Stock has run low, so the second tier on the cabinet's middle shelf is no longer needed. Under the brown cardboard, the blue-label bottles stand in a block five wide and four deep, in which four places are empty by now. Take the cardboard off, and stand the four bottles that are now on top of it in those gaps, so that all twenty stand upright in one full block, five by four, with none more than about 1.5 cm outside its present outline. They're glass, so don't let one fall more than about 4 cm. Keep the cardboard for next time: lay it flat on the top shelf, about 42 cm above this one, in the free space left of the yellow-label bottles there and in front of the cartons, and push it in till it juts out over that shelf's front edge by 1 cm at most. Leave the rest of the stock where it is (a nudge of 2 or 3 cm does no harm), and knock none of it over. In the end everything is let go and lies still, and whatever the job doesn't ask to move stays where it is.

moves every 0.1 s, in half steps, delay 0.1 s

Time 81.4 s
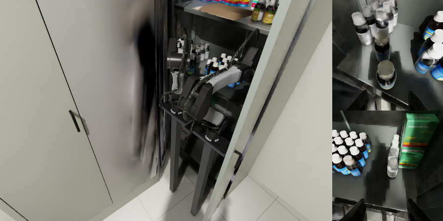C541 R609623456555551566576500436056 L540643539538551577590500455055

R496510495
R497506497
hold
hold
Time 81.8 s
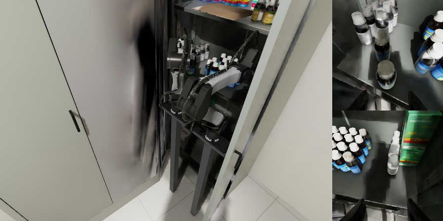C541 R608625455555552566577500436056 L540643539538551577590500455055

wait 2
L508500519
L516500538
L525498562
L532482585507498499500
L529482575513498500500
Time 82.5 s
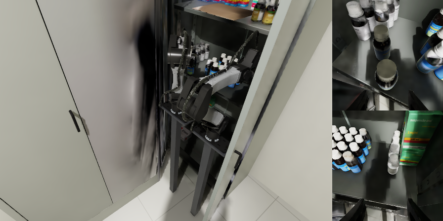C541 R608625455554552566577500436056 L541647543538556574590497456055

L520492556514498498500
L510494534513498500500
L506488523513498500500
L507486515510500500493
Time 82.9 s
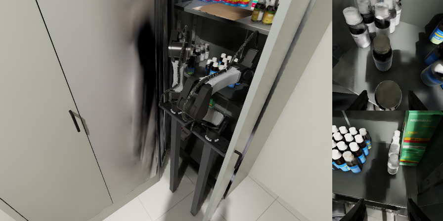C541 R608625455554552566577500436056 L543648550538554575590498456055

L507490512508500501493
L508494509506500501492
L508496509
L505498506503500500494
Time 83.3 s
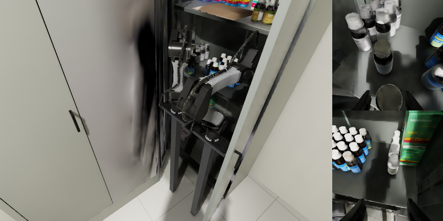C541 R608625455554552566577500436056 L544647551538552577590499456047

L502500506503500500495
L500500503503500500460
L500500503500500500460
L500502500500500500471
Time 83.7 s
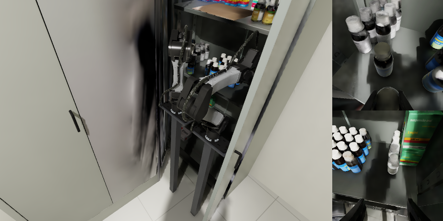C541 R608625455554552566577500436056 L544646552538551577590500456030

L500502500500500500471
L499470496500500500471
L496440493
L493398482511500494490
L489358478525500490490
L487342472540500482490
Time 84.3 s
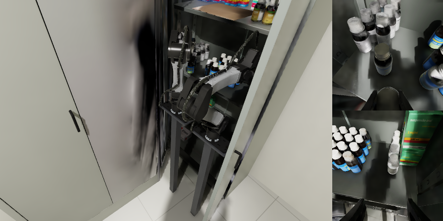C541 R608625455554552566577500436056 L544641550538551577590499456029

L486344470546502477490
L483356470549502475490
L486368467551504473490
L522390479545508479490
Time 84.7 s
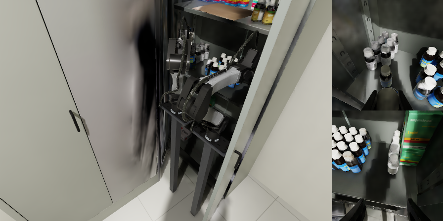C541 R608625455554552566577500436056 L541621545540530586591500458029

L555400494540512482490
L554420502533510486490
L560440510524508491490
L562450519518504493490
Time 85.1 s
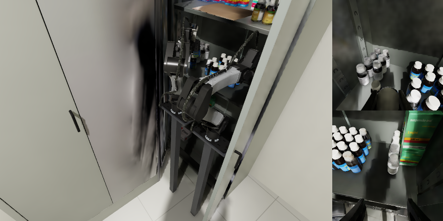C541 R608625455554552566577500436056 L548613543548516586587499452029

L563454523516502494490
L571444527518504493490
L568430529522502492490
L564426530522500492490
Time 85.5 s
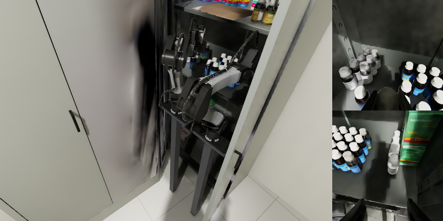C541 R608625455554552566577500436056 L561616545552518583585498447029

L568428529521500491490
L571432529518502490490
L567434528518502490490
L567442530516502492490
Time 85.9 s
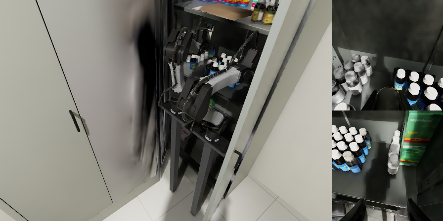C541 R608625455554552566577500436056 L574615549556517581583499444029

L561446530515500493490
L556450529512500493490
L543450527512500493490
L529454525509498495490
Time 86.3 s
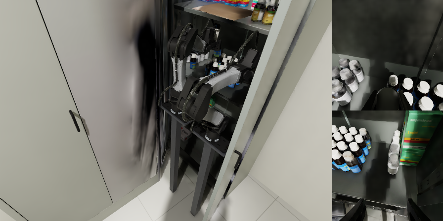C541 R608625455554552566577500436056 L585617553558519579581500441029

L519460523506498495490
L517464520505498496490
L513472515503498497490
L511476514502498499490
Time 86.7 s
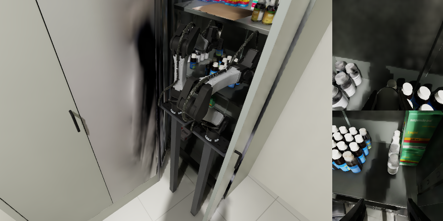C541 R608625455554552566577500436056 L588616555558519579581500441029

L511478514502498499490
L511476514502498499490
L511476514502498499490
L509470511
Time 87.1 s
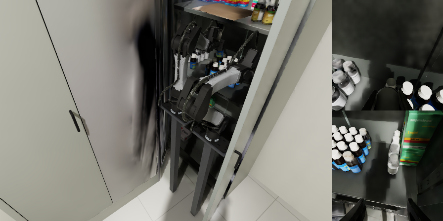C541 R608625455554552566577500436056 L589619556557523579581500441029

L506466511505498496490
L504462507506500495490
L504462507507500496490
L504462507509500495490
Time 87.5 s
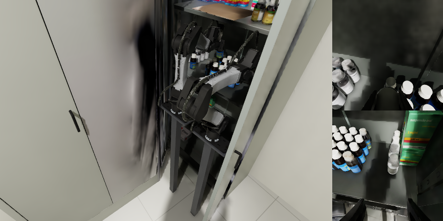C541 R608625455554552566577500436056 L590620557557525579581500442029

L504460507509500495490
L502464506509500495490
L501474504505500496490
L498486501
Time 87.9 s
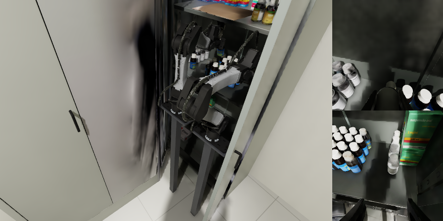C541 R608625455554552566577500436056 L590617558557522579581500442029

L498490501
L497494500
L499494498
L499494498
L499494498
L499494498
L499494498
L499496498
L499496498
L499496498
L499496498
L499496498
L500496500
hold
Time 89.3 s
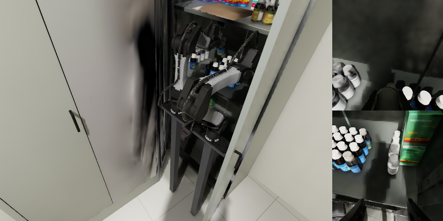C541 R608625455554552566577500436056 L591616558557521579581500442029

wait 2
L504524505494500505490
L506548511488500510490
L508578516479498515490
L512608521471498521490
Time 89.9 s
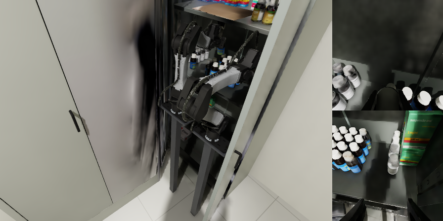C541 R608625455554552566577500436056 L591615558557522579581500442029

L514630523466500525490
L511638519466500525490
L510630518469500523490
L511622517473500520490
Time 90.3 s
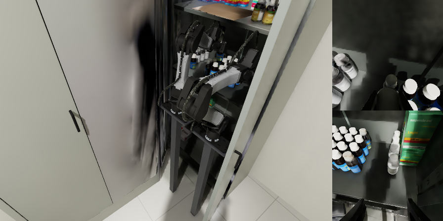C541 R608625455554552566577500436056 L593628561554536576581500442029

L510610515476500518490
L509602514477500516490
L504578507482500513490
L501558502488500510490
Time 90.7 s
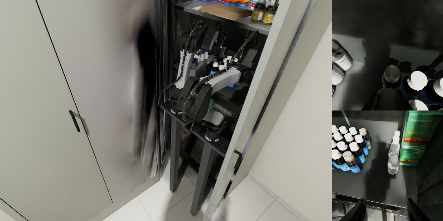C541 R608625455554552566577500436056 L595640564552546572581500442029

L499544498491500508490
L499540498492500506490
L497540500492500506490
L499540498492500506490
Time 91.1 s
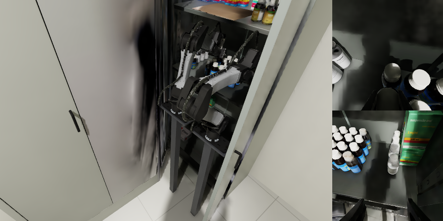C541 R608625455554552566577500436056 L595642564551548571581500442029

L499536498492500506514
L497528497494500505514
L499512498497500503512
L497508497
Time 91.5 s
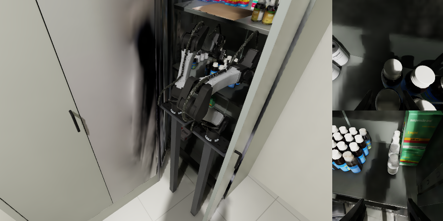C541 R608625455554552566577500436056 L595645564551550570581500442041

L495482494
L494456492
L474434488497498503514
L453416484500496500514
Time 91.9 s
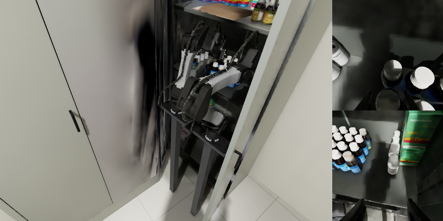C541 R608625455554552566577500436056 L595642564550552570581500442047

L428434482500496500508
L409460487500494500500
L402498485497496503500
L403526477491498505500
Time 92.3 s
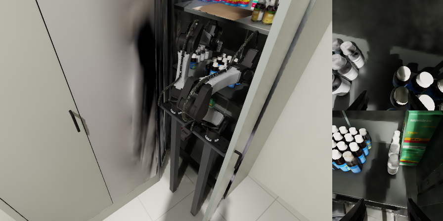C541 R608625455554552566577500436056 L583631565547548574585500447055

L409528474493500504500
L414516475497500503500
L416506477498500501500
L417502478
